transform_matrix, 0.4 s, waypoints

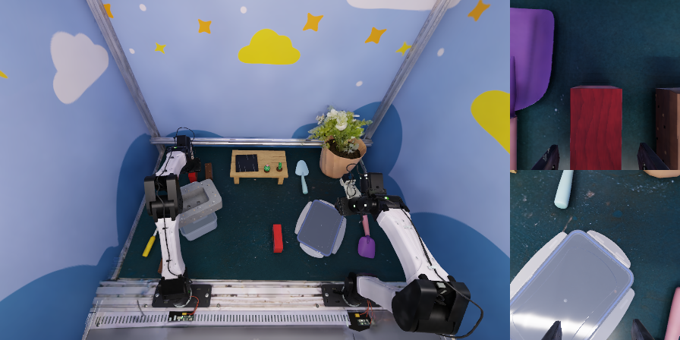R 287 -302 163, 49 8 -87, 17 -99 1, 48. L 551 360 49, 41 5 -91, 14 -99 1, 57. Camera -121 65 880, 63 -2 -78, -1 -100 2
right matrix: 0.856 0.170 0.488 0.287 0.151 -0.985 0.078 -0.302 0.494 0.007 -0.870 0.163; gripper: 0.048
left matrix: 0.903 0.138 0.407 0.551 0.128 -0.990 0.050 0.360 0.410 0.007 -0.912 0.049; gripper: 0.057

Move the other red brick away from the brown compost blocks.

right matrix: 0.856 0.170 0.488 0.288 0.151 -0.985 0.078 -0.302 0.494 0.007 -0.870 0.163
left matrix: 0.900 0.134 0.414 0.553 0.125 -0.991 0.049 0.361 0.417 0.008 -0.909 0.043; gripper: 0.056
